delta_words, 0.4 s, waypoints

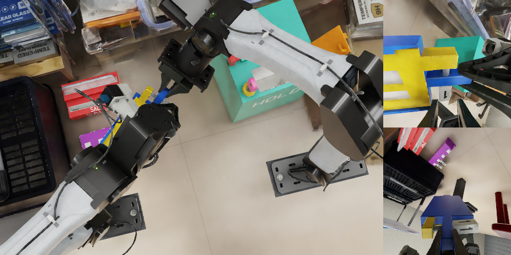R -50 837 218, -51 77 -38, 81 28 -52, 14. L -44 842 174, 36 72 59, 54 -68 51, 25. Camera 1157, 0 99 17, 100 0 0

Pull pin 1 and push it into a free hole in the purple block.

R close 14 L right 6 down 13 away 10 tipnear 1 cw 1 tipleft 1 close 1
